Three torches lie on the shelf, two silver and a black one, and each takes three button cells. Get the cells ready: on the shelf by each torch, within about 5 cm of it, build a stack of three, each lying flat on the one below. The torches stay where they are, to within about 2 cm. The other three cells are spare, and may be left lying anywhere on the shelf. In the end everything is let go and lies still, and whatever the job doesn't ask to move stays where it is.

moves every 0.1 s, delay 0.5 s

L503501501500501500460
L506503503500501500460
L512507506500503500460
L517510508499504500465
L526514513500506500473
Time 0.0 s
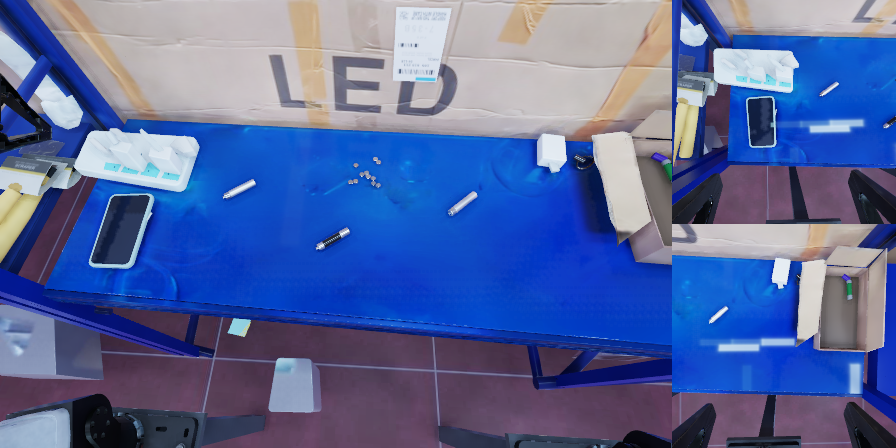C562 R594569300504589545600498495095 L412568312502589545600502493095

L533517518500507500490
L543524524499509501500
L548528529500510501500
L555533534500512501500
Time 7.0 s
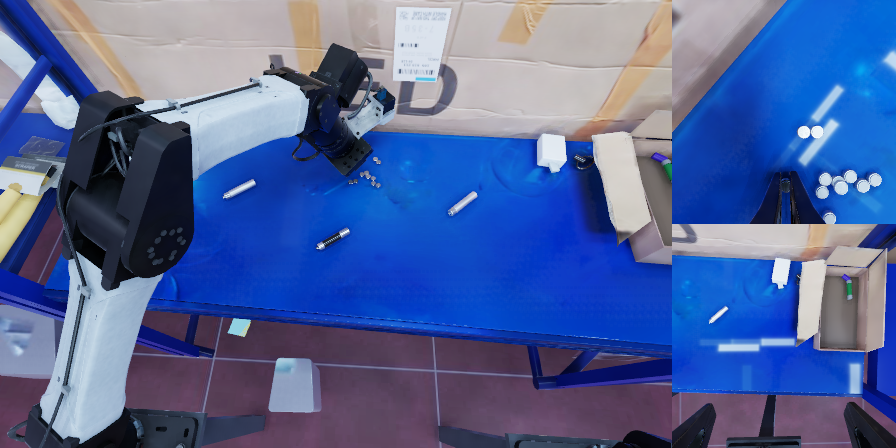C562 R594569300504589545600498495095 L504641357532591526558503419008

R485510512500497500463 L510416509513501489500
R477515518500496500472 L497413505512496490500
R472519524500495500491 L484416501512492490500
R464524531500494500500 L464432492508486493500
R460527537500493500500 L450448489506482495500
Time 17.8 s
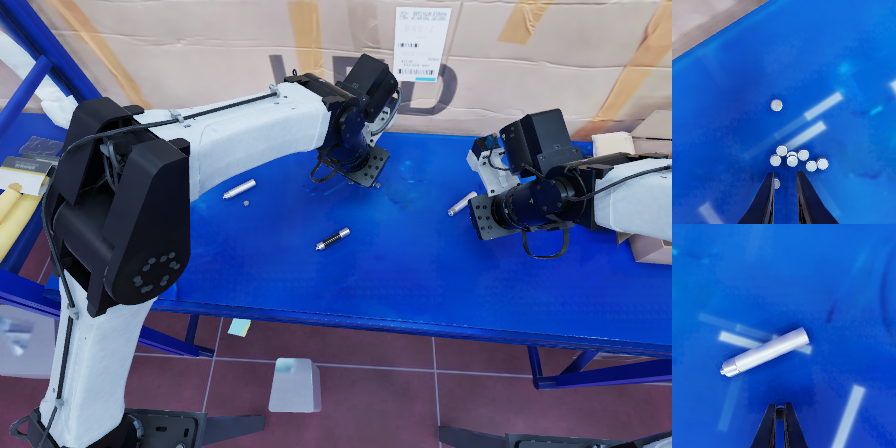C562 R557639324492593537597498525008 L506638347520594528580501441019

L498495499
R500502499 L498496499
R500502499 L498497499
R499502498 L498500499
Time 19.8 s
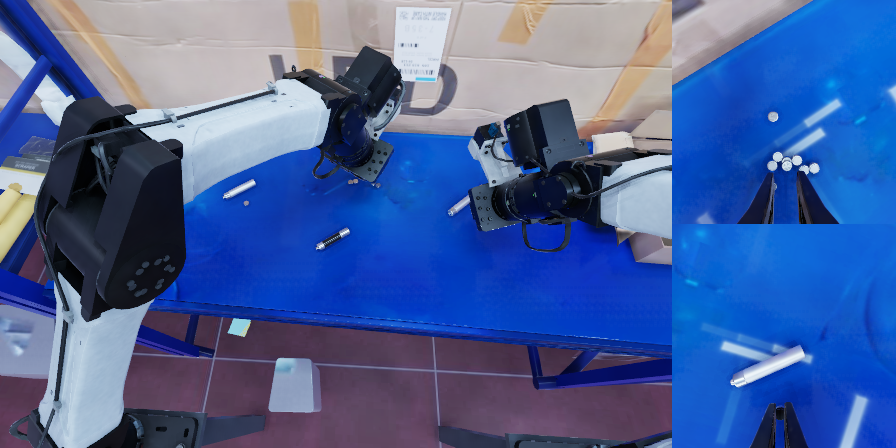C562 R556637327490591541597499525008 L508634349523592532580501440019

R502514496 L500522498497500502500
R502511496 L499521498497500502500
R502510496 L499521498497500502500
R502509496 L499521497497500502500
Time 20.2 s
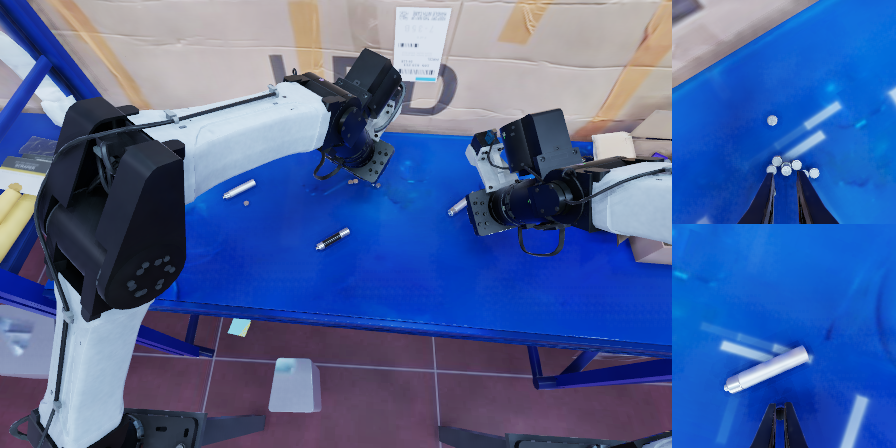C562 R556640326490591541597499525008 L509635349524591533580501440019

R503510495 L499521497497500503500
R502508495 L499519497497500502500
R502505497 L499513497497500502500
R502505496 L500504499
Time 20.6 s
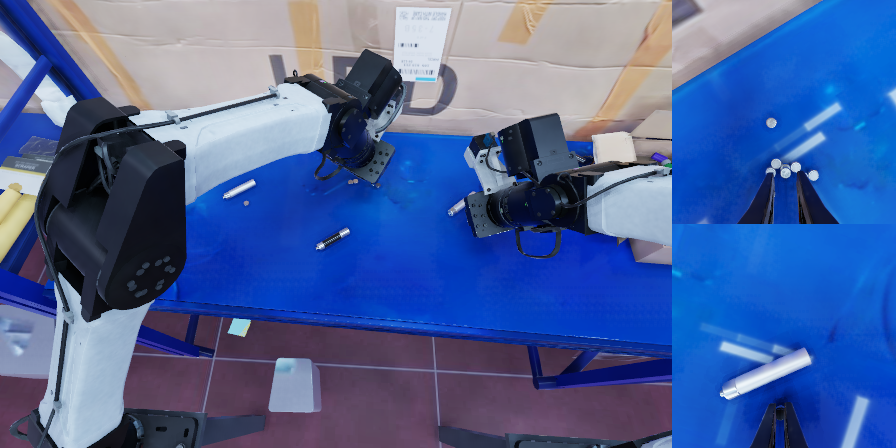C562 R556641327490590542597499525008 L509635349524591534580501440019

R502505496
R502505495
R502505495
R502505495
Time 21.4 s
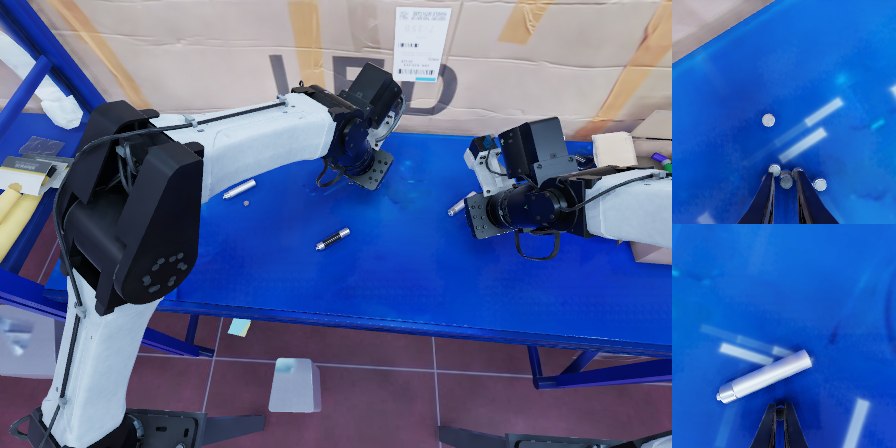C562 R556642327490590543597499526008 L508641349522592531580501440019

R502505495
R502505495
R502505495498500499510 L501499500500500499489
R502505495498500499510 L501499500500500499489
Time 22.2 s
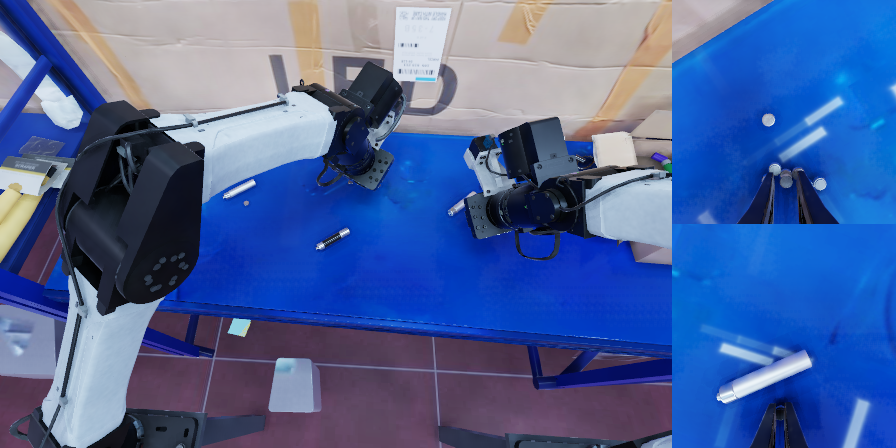C562 R556642327490590543597499526011 L508640348522593531580501440014

R498491501502500501500 L502486502503500498500
R498478508507500502500 L503473503505500496500
R497466511511500503500 L504454505507500494500
R496454513514500504500 L505436506510500492500
R484449518512493503500 L490434503509497493500
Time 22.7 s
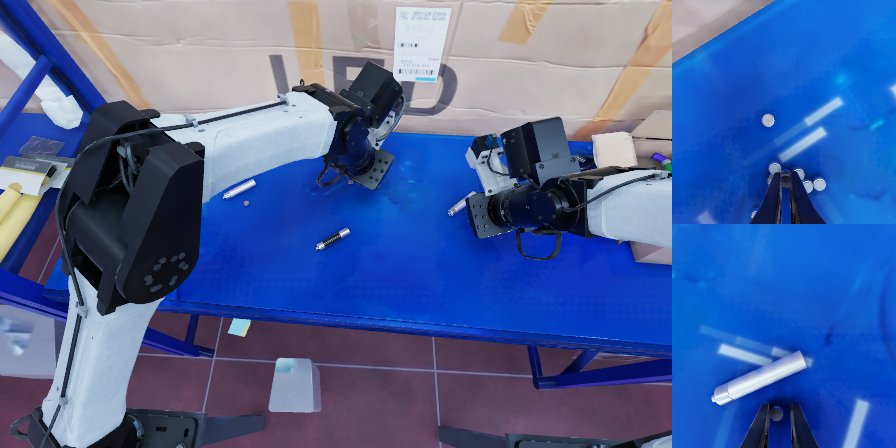C562 R557642327490590543597499525017 L509640349522593531580501440008

R473447523510486502500 L473441497506495495500
R457453528506478501500 L450459490502492498500
R444459529504472500500 L435473488499489500500
R434471528500467500500 L421480488499487501500
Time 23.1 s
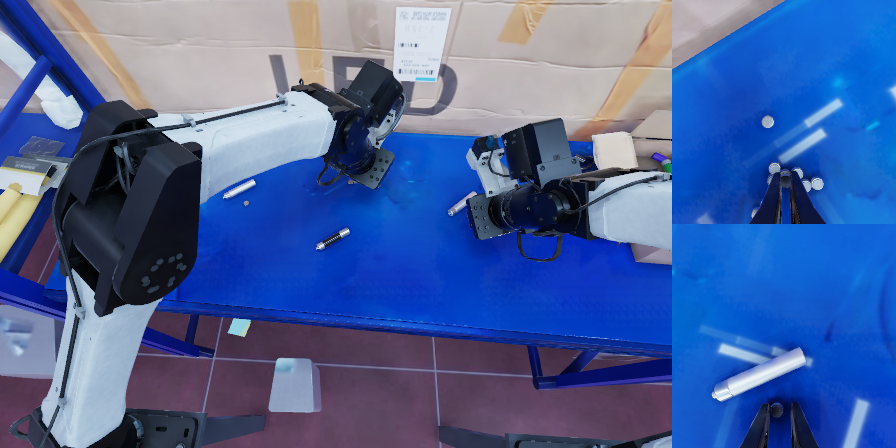C562 R557642326490590543597499525018 L509638349523592532580501440008

R430479524498464499500 L418480488499486500500
R431483524498464499500 L419481486500487500500
R432483523499464500500 L420483487501487499500
R443492518500467501500 L425494486501488500500
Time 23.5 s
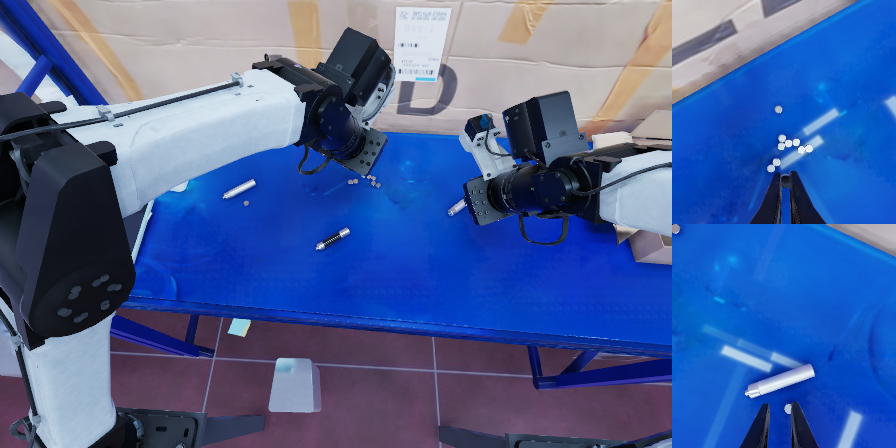C562 R550632331485588545593497537018 L502624346526589537582500443008

R453500514500470501500 L429504486501490500500
R470506506500476502500 L450518491501493501500
R480505504501481502500 L468528496501494501500
R487497503503486503500 L487527502503497500500
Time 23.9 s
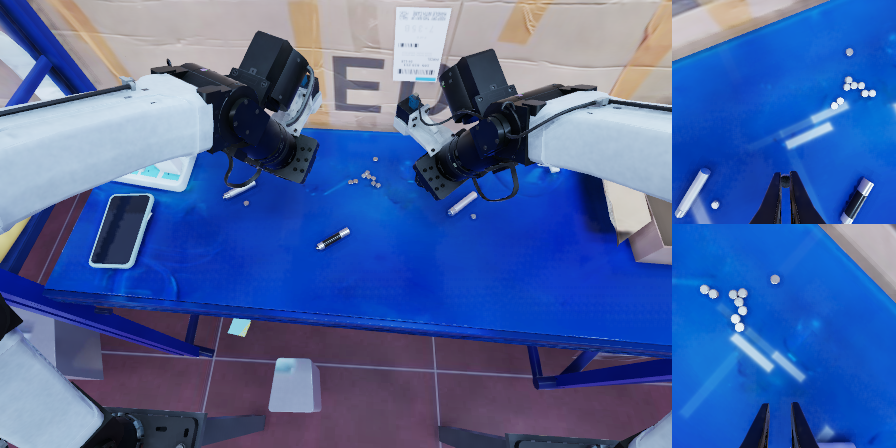C562 R527631341473591531572498569018 L472622339516592536591500458008

R487488508505490505500 L494524506504497500500
R487481511506493505500 L498517508503498500500
R488479512506496506500 L498511507503497500500
R489479512506497505500 L498504506503498500500
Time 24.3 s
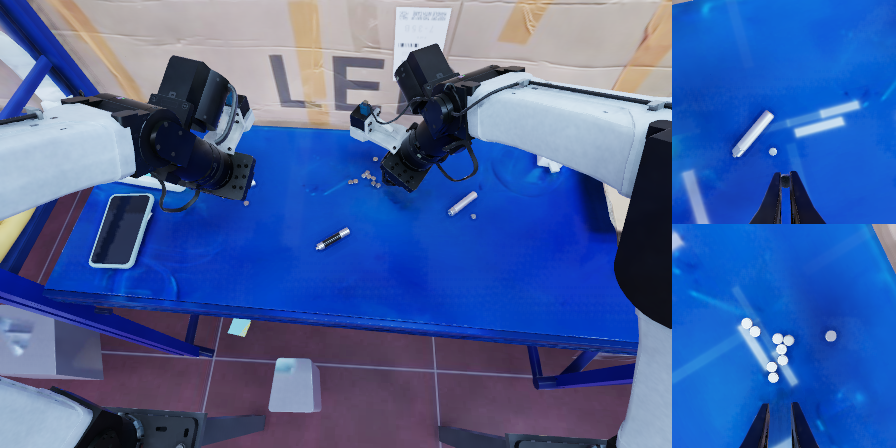C562 R518640343468593518553501585018 L452628333510593534596500471008

R489479512506498505500 L497502504
R489479512506499505500 L495501503
R490479512506499505500 L495502502
R491481511505499505500 L495502500
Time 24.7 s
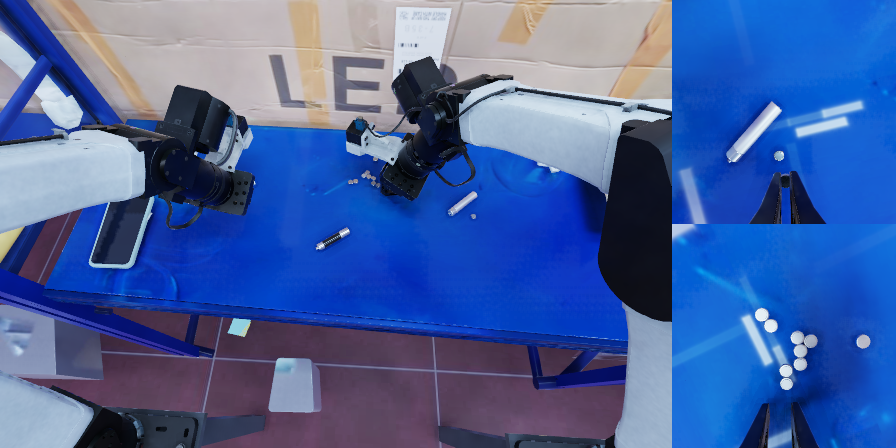C562 R518642341468593515546502589018 L452635333510593535596500471008

R493485508504499504500 L495502500
R495489506503500503500 L495502500
R498492503 L496501500
R499494503 L497501501
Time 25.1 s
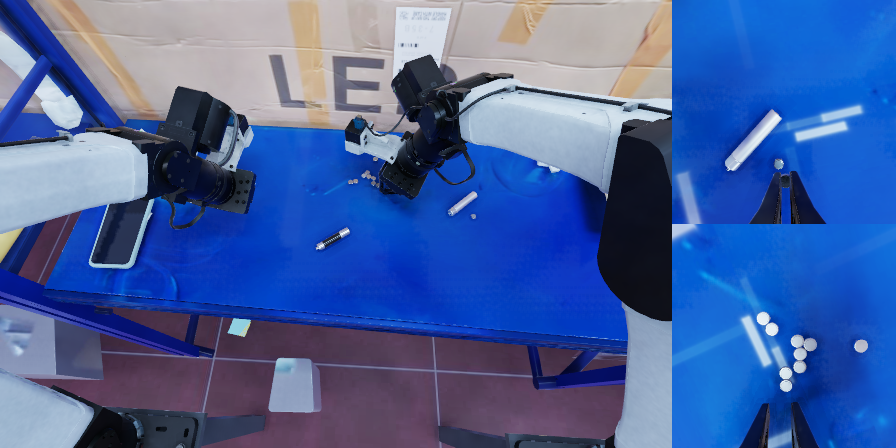C562 R517641342467593515545502589018 L452635334511592537596500472008

R499494502 L498501500
R500494502
R500495501
R500495501
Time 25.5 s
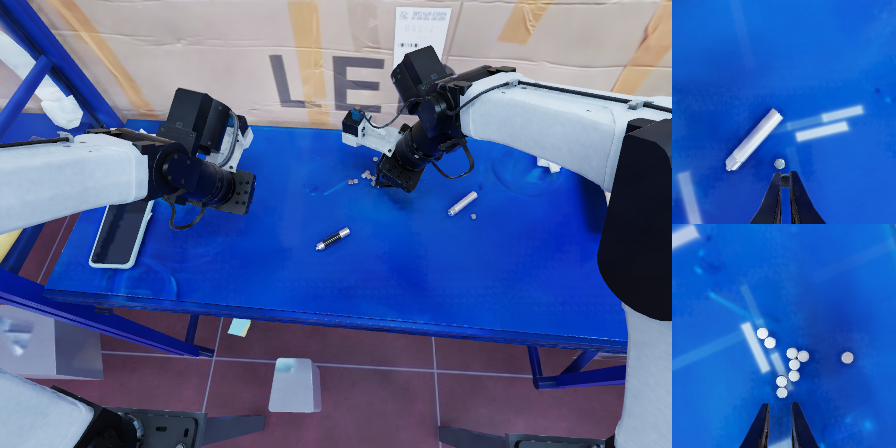C562 R515638344463591517544501590018 L452635334510592537596501472008

R500495501
R500496500
R501498500
hold
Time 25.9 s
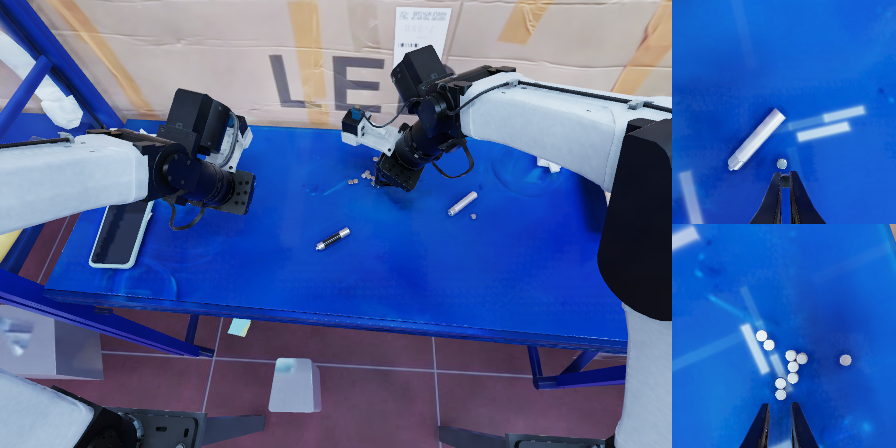C562 R515638344463591518544501590018 L452636334510592537596501473008

hold
R500502499
R500502499
R501502499
R501502499
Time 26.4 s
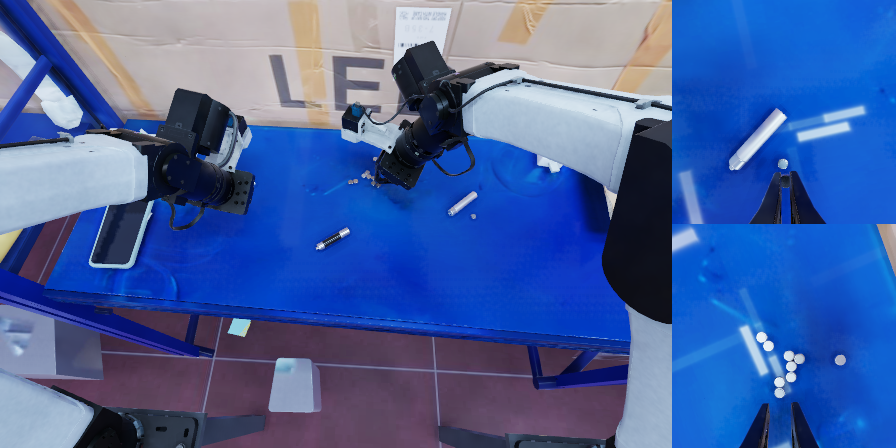C562 R515636345462591519544500590018 L452636334509592537596501473008

R501502499
R500502499
R500502499
R500507499 L500503501
R500511499 L499506501
R499514499 L499508502
R499516499 L500508502
R499517499 L501506503
R499519498 L501505503
R499521497 L501504503
R499521497 L500504502
R499520497 L500502502
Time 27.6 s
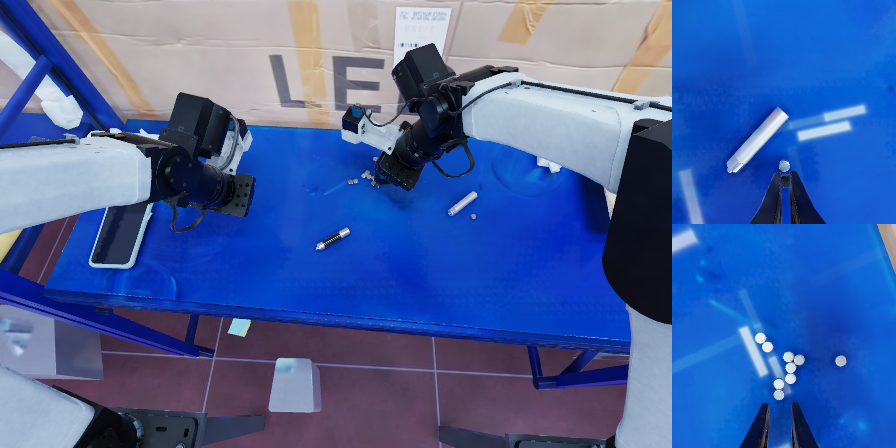C562 R515637345462590520545499589018 L451638334509593536596501473008

R499519496497499498500
R499520495497499498500 L501499502
R500520495497499498500 L501499501
R500520495496499498500
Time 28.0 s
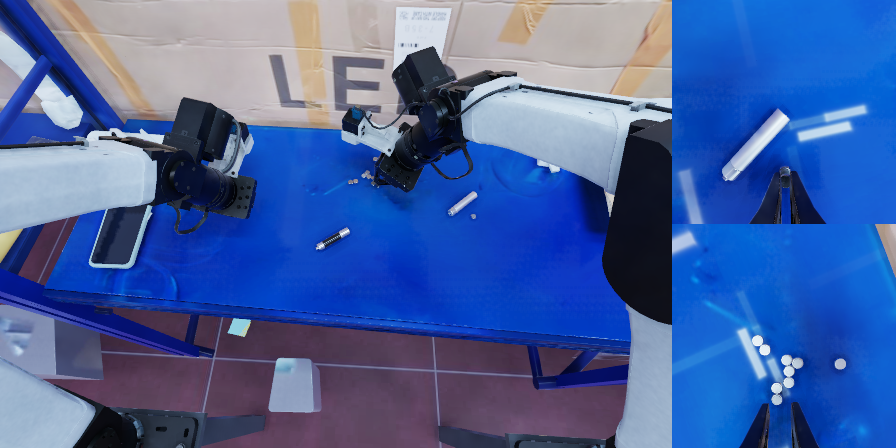C562 R514638345461590521545498589018 L451640335509593537596501473008

R500518495496499498500
R500514495497499498500
R499505497
R499501498
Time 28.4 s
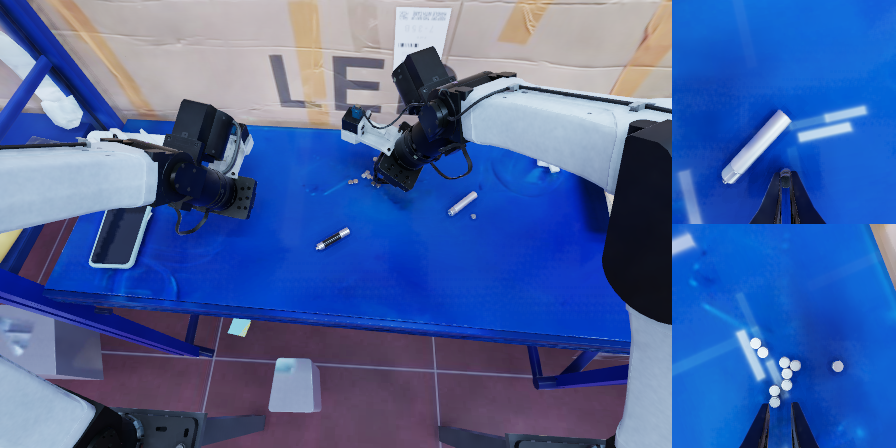C562 R514638346461589522545498589018 L451640335509592537596501473008

hold
R502501499
R502501500
R502501500
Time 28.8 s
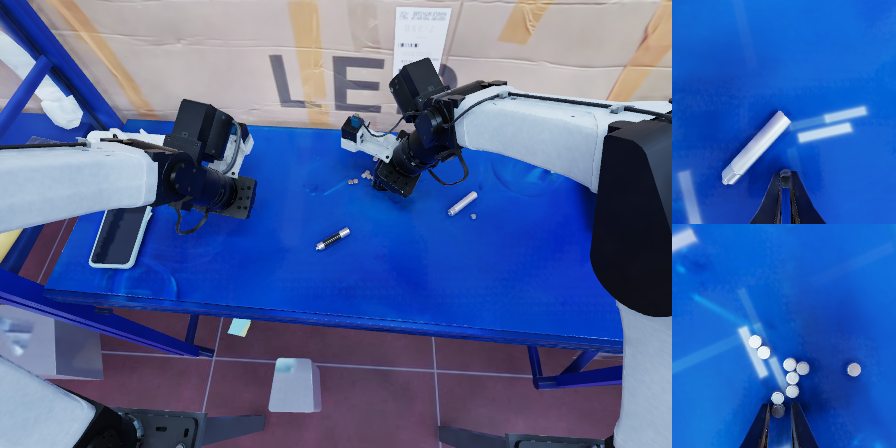C562 R514643345462591519545500589018 L451640335509592537596501473008

R502501500
R502501500
hold
R501501500
R501501500
R501501500500501499490 L500499501500500500510
R501501500500501499490 L500500500500500500510
L500500500500500500507
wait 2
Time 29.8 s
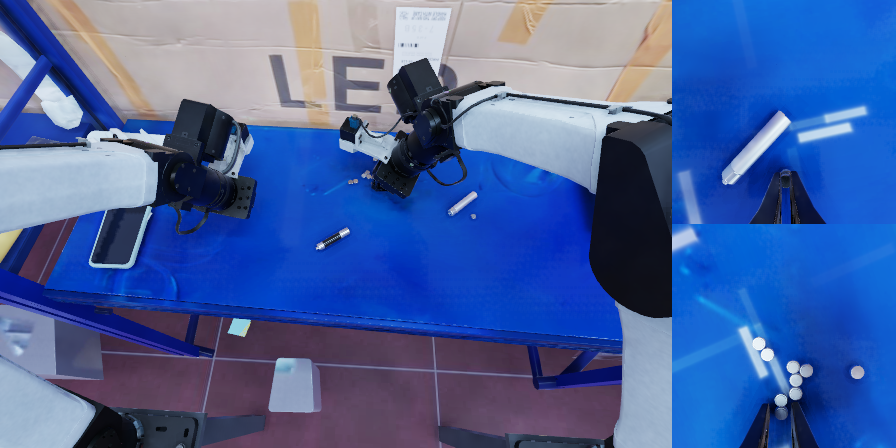C562 R514643345462591519544500590018 L451640335509592537596501473008

hold
R498488502503500502500 L501490503502500499500
R496475504505499505500 L502481505505500498500
R494460506508499506500 L502469507508500497500
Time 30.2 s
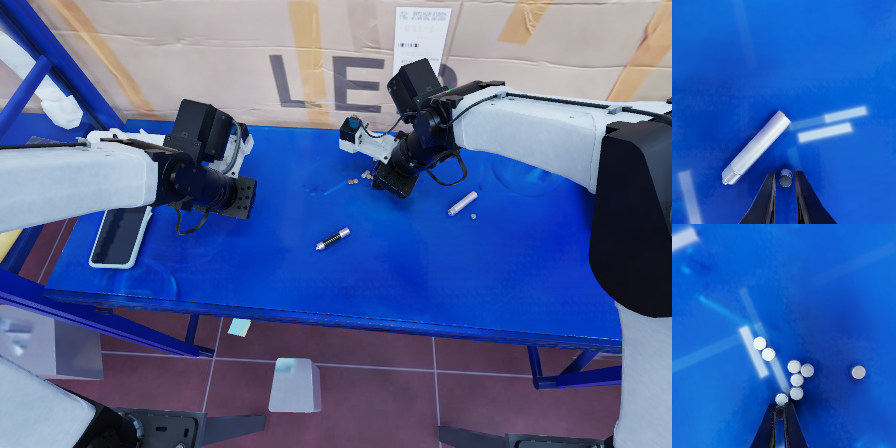C562 R514643344462591519544500590008 L451640335509592537596501473017

R494444508512499508500 L503457510512500496500
R508439502511506507500 L516457510510500497500
R521439495509513505500 L529465508505501498500
R539448488505522504500 L546475507
R552459485503529503500 L559481506498501500500
R566469481502535503500 L565491504496499502500
R570472480502537502500 L565496503494497503500
R567477481504537503500 L565498502494496504500
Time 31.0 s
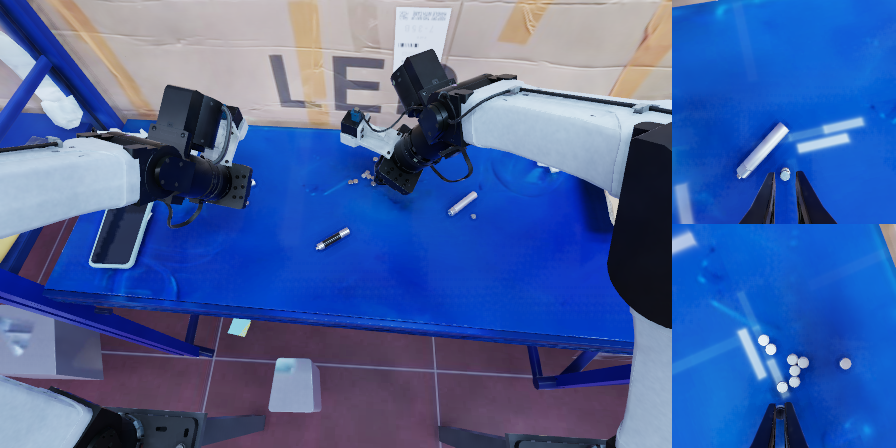C562 R515636343462590522546498589008 L453631338512589545596501473017

R563482483505536503500 L565499502494496504500
R549498489505532503500 L561502502494496504500
R535510495505529503500 L558506500494496504500
R518514505506523503500 L545516498494496505500
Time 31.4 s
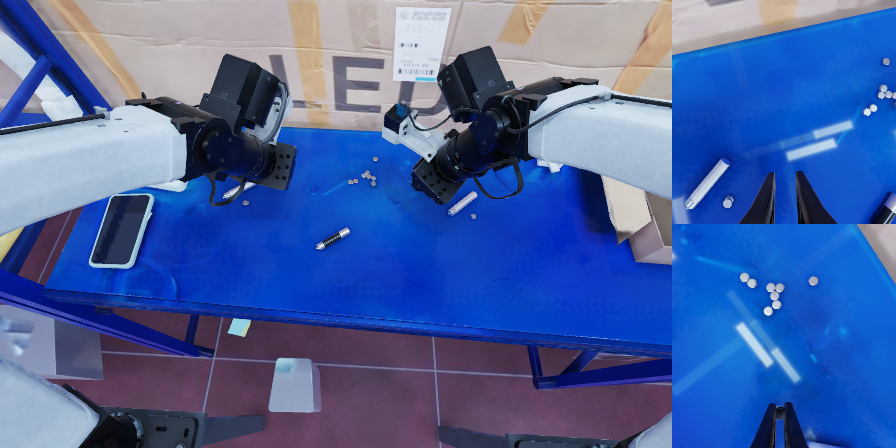C562 R535630332473592529571499570008 L476625342516588544594500466017

R508512510507519503500 L535523496495496505500
R501503516509514503500 L517527494495496505500
R499500515508510503500 L505527495496496504500
R498496512507506503500 L499518497498496503500
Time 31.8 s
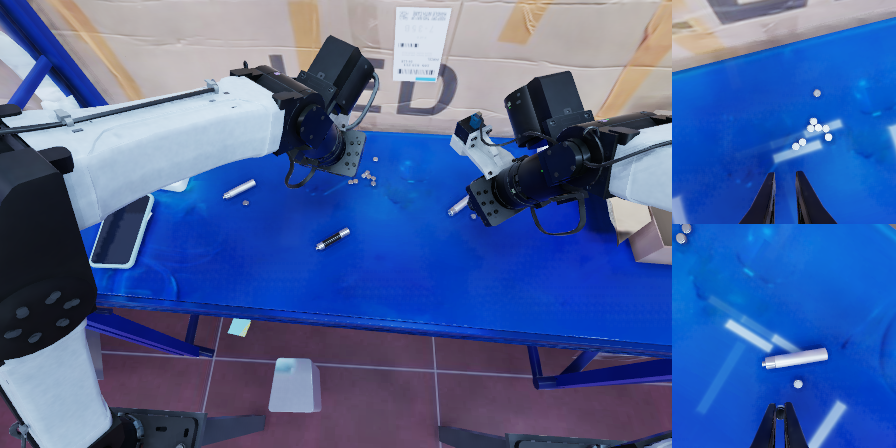C562 R553631324485593533589499546008 L498624345517590541594499465017

R497493510507503503500 L500511498500497502500
R497492508506502503500 L500507499500497502500
R496492507505501503500 L500507499500498502500
R496492507505501502500 L499507499500498502500
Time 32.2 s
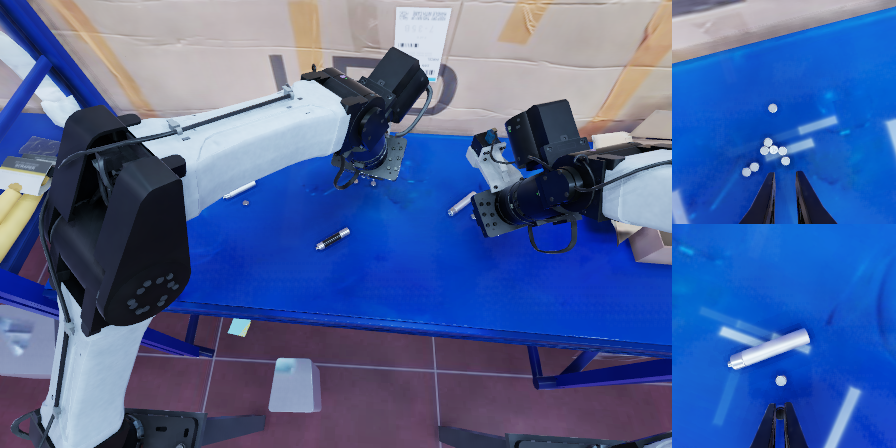C562 R557638324491593535596498529008 L510632344514592536594500465017

R496492507505501502500 L499505499501498502500
R497492506505500502500 L500505499
R498493505504500502500 L500505498
R498494503503500501500 L499505499
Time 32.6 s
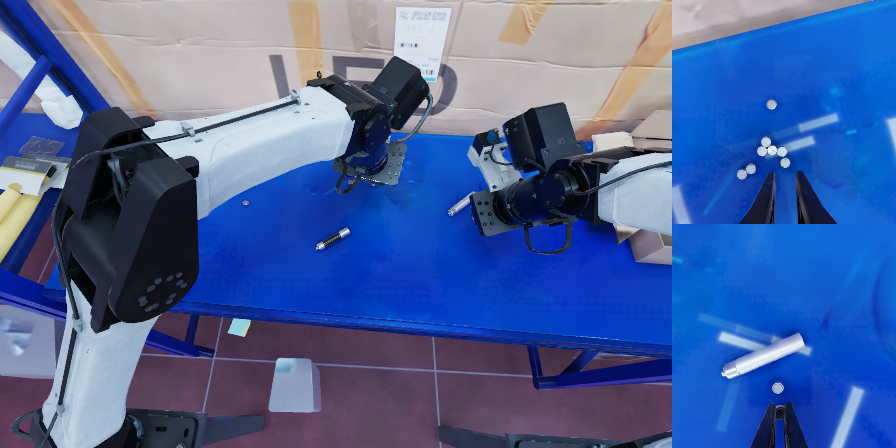C562 R557639324492593536596498526008 L510634344513592536594500466017

R499493503 L499505498
R499494502 L500504498
R499495501 L500502498
R499498500
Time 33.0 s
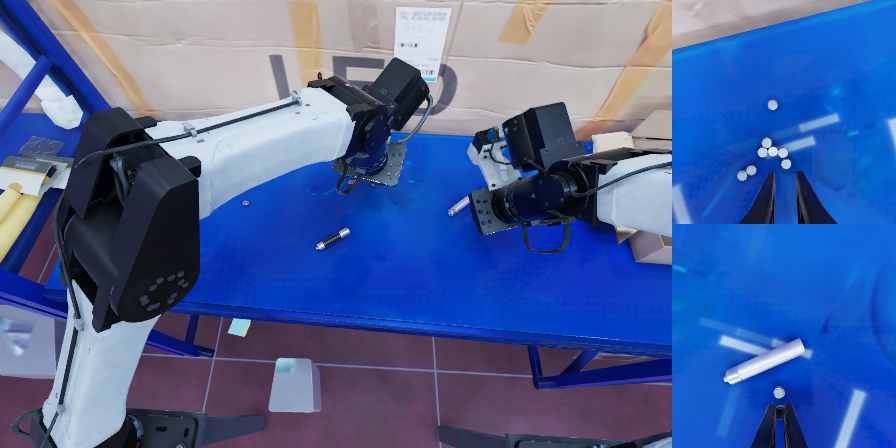C562 R557638325491592538597498526008 L510634345513592537594500467017

hold
hold
hold
R500504500 L501504500
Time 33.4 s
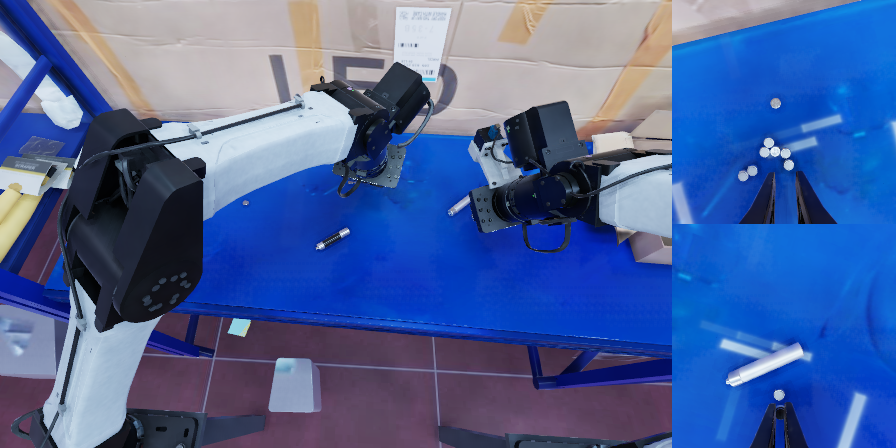C562 R556637326491591540597498525008 L510635344511592537595502468017

R499507500 L501509500
R499509500 L502511500
R499511500 L502512501
R500512501 L502511501
R500514501 L502510501
R500516501 L502509501
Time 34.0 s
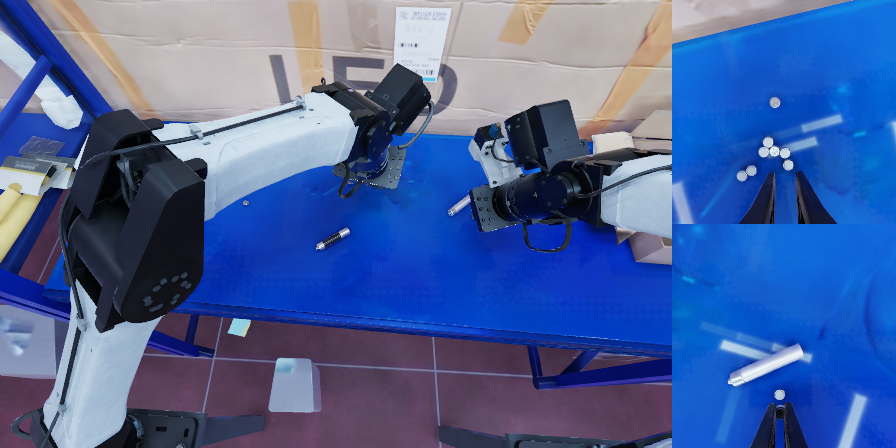C562 R556637326491591541597498525008 L510636344511592537595502468017

R500517499 L502508501
R500515498497500500500 L502505501
R500512498 L501503500
R500511499
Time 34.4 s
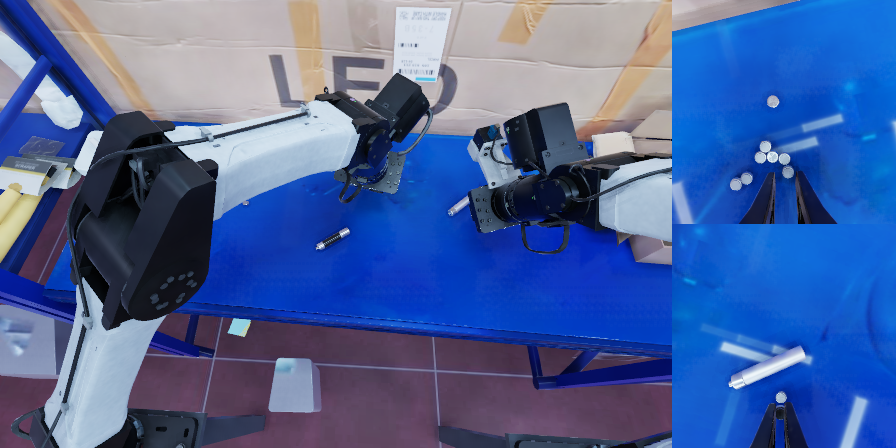C562 R556637327490590543597498526008 L510640344511593536595502468017

R501511499
R501511498
R501509498
R501505499
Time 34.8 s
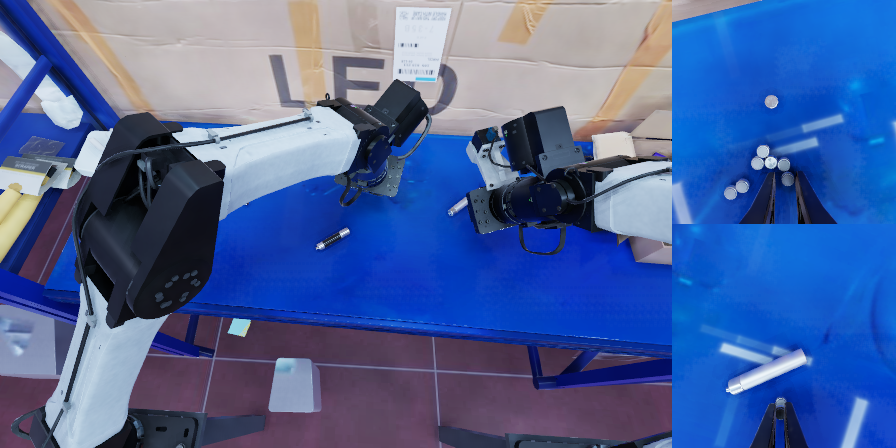C562 R556639327490590543597499525008 L510641344511592537595502468017

R501502500
hold
hold
R501501500500500500509 L500501500499500500491
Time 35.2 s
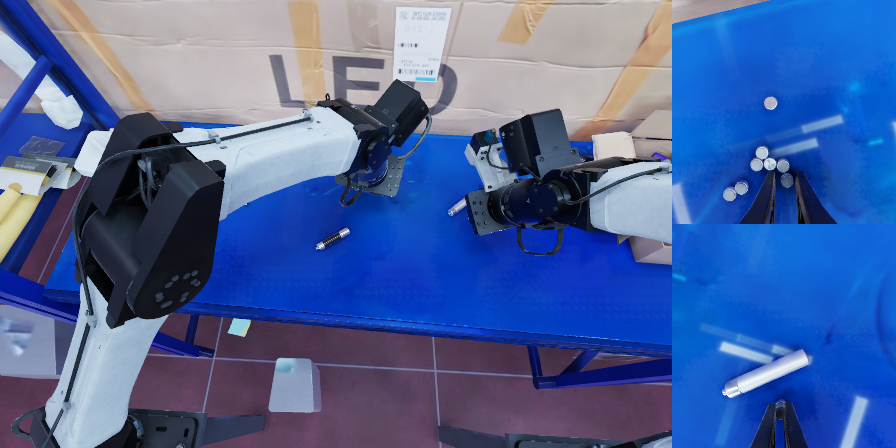C562 R556641327491591541597499525008 L510641344511592537595502468017

R500500500500500500509 L500501500499500500491
R500500500500500500506 L501501500499500500495
hold
hold
